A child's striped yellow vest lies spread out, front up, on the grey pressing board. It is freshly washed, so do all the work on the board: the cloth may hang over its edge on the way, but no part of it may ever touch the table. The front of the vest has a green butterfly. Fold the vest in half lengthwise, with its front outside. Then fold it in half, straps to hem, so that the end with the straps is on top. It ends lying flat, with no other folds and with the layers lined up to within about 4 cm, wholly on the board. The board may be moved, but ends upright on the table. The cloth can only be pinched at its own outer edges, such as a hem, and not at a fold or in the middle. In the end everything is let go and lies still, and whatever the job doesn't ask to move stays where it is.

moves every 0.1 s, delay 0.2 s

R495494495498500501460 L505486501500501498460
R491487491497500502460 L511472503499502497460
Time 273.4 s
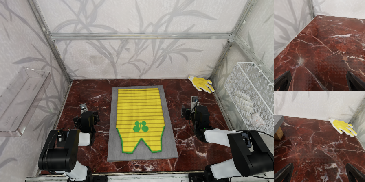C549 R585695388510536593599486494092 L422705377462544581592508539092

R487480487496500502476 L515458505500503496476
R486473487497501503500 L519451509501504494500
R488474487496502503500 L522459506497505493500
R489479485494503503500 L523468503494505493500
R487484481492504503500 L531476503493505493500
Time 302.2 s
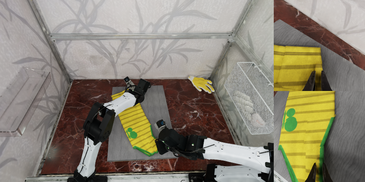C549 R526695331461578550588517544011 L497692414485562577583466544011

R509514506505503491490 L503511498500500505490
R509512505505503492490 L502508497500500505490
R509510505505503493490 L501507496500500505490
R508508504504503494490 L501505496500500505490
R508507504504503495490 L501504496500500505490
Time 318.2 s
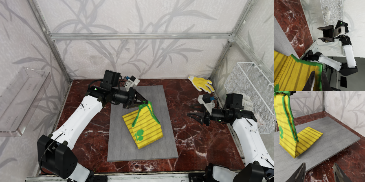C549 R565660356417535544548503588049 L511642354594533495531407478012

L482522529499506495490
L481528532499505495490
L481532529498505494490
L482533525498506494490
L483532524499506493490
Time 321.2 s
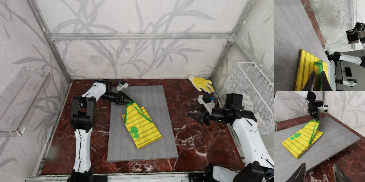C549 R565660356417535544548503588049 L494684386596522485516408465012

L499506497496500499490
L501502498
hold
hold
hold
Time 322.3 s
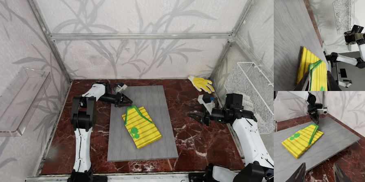C549 R565660356417535544548503588049 L493686385597518485514405471029

L487493519511499508500
L486488517515499511511
L488486512517498513511
L492480505518499515516
L496467503522500515511
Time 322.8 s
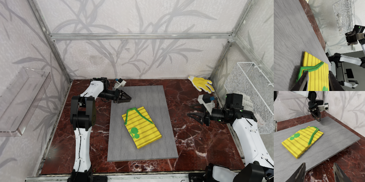C549 R565660356417535544548503588049 L490684390596525488518410461039

L498458500523501515506
L501456500524502516500
L504458496522503517500
L508461490520504518500
L506473490515503514500
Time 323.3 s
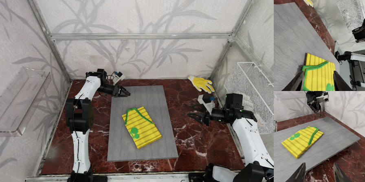C549 R565660356417535544548503588049 L489673392592539495529423443050

L502483493510502510500
L497491497506500507500
L497494499505499505500
L497495500505499504500
L498494501505499504500
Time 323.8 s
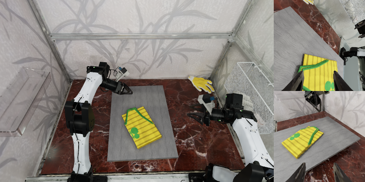C549 R565660356417535544548503588049 L492666389587549495534433434050

L498494499504499503500
L499493499503500502500
L499494500
L500497501
hold
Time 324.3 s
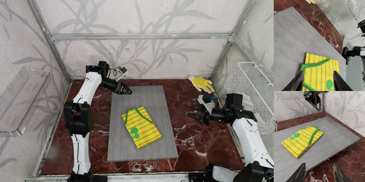C549 R565660356417535544548503588049 L491665389585553497537437432050

hold
hold
hold
L500502501
L500503501
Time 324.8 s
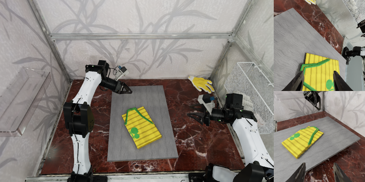C549 R565660356417535544548503588049 L491664389585553498537437432050

L501503501
L501504501
L501504501
L500504501
L500503501
L500503501
L501503500
L501503500
L500502500
L500502500
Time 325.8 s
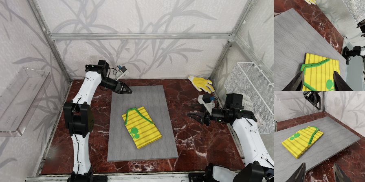C549 R565660356417535544548503588049 L491664389585553498537437432050

L500502500
hold
hold
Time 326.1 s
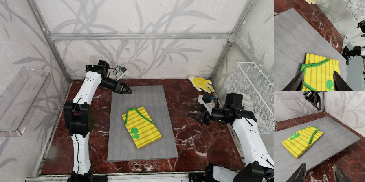C549 R565660356417535544548503588049 L491664389585553498537437432050

done
